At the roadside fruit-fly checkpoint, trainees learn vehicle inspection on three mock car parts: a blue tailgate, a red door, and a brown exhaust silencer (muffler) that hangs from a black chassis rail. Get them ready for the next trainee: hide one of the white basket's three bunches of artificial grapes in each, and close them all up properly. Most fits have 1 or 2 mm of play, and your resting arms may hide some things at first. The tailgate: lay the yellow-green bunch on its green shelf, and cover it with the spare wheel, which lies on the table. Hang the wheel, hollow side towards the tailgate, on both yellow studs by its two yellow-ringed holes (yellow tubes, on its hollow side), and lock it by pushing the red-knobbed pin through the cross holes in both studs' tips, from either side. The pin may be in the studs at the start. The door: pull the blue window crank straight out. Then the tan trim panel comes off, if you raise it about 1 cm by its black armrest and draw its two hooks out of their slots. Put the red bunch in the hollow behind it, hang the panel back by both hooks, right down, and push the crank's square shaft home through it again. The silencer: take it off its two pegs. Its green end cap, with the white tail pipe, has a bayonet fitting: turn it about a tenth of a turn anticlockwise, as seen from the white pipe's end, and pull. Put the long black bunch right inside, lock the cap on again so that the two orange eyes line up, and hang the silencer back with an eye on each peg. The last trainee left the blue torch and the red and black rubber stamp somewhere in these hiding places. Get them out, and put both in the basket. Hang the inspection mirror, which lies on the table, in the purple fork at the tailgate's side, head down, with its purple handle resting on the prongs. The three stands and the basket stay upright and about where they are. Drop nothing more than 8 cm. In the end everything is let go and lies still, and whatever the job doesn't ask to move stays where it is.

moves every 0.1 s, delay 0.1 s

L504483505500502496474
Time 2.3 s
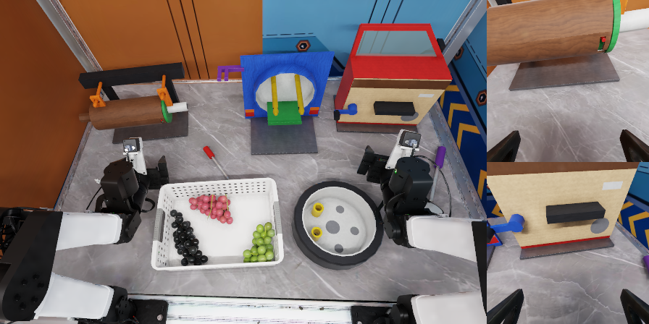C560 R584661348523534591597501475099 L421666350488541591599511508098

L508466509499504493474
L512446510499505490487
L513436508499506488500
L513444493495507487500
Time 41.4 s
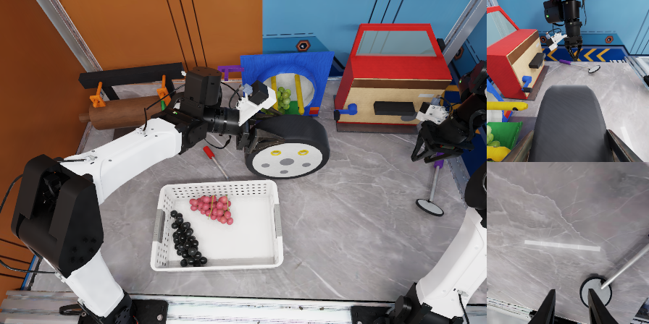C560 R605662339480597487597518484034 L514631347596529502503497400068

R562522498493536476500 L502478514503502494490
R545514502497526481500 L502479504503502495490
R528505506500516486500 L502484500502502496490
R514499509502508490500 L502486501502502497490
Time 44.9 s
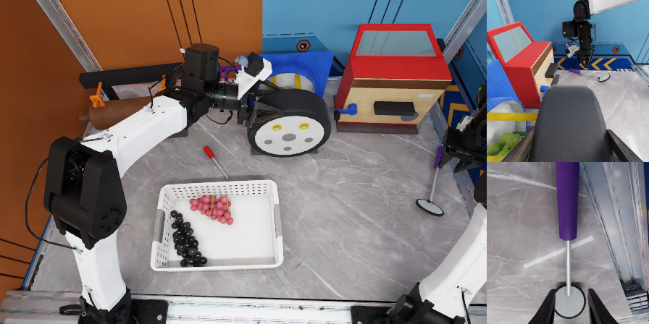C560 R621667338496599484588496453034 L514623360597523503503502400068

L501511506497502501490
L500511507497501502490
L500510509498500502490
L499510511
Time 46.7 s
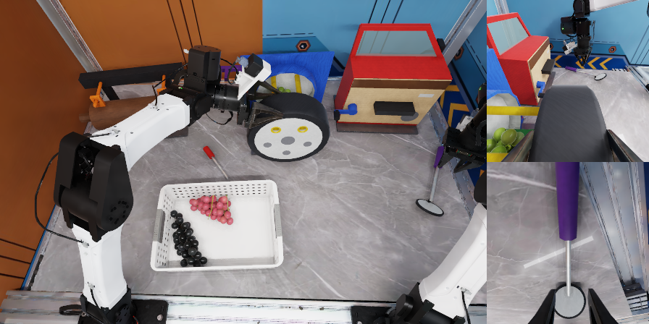C560 R621667338496599484588496453034 L514627361597524501502496400068

L502493495505499500490
L502495495503499500490
L502496495503499501490
L502496495
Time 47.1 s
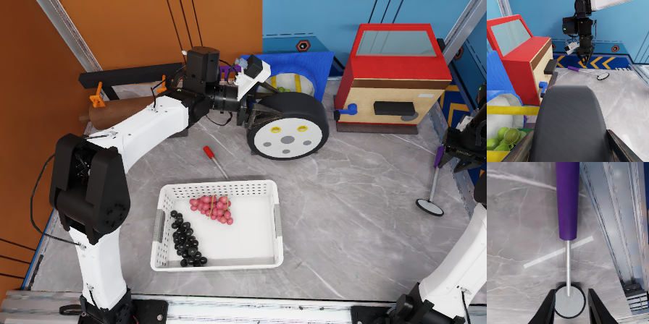C560 R621667338496599484588496453034 L514627361597523502503498400068

L501496496
L501498496
L500501497
L501503498
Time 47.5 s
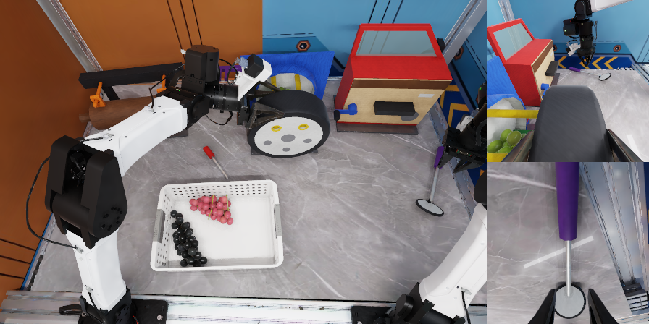C560 R621667338496599484588496453034 L514625360597523504504501400068

L501503499
L501502499
L500502499
L500502500
L500502500
L500502500
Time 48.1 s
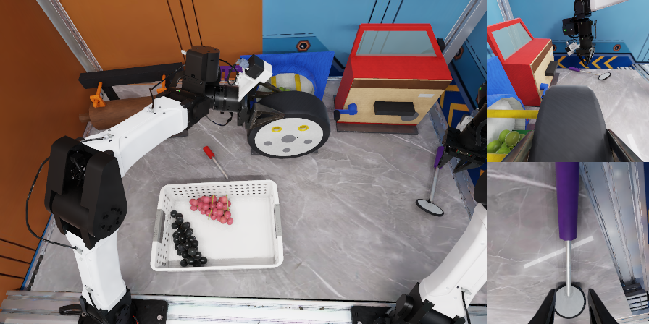C560 R621667338496599484588496453034 L514625360597524503503501400068

hold
hold
hold
hold
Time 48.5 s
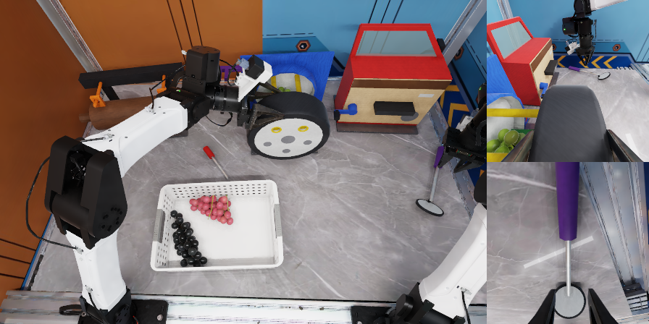C560 R621667338496599484588496453034 L514625360597524503503501400068

L501500502
L502501503500501499490
L502500503
L502500503
L502500503
L501500503
L502501503
L501502503
L501503502
L501503501
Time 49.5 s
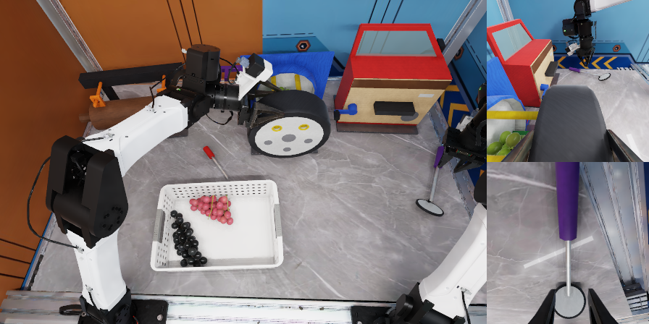C560 R621667338496599484588496453034 L515625360597524503503501400068

hold
hold
L500498500
hold
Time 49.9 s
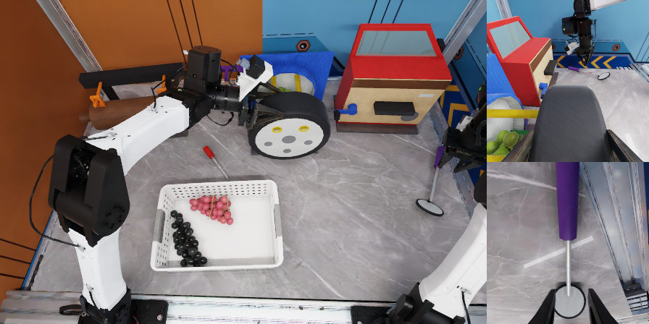C560 R621667338496599484588496453034 L515626360597524502502500400068

hold
hold
L498499502
L498499504
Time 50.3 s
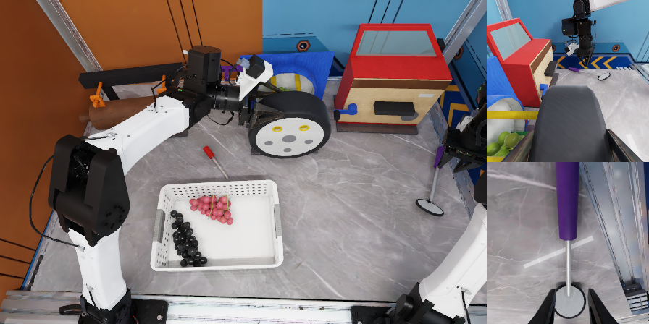C560 R621667338496599484588496453034 L515626361597523502502501400068

L498499504
L499501502
L499503501
L499503501
